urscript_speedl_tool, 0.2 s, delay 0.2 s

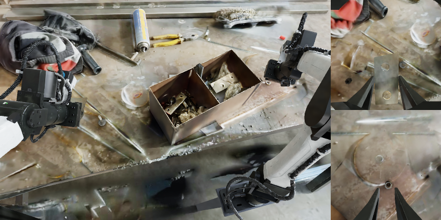R 434 652 486, 14 89 43, 95 0 -31, 31. L -263 594 293, 5 88 48, 99 2 -13, 52. Camera 700, 3 89 46, 100 -4 0

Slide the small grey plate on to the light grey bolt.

speedl(in_tool([0.000, 0.000, 0.000, 0.00, 0.00, 0.00]), a=5) # right
rq_move(170) # right
speedl(in_tool([0.005, 0.000, -0.001, 0.00, 0.00, 0.00]), a=5) # left
rq_move(143) # left
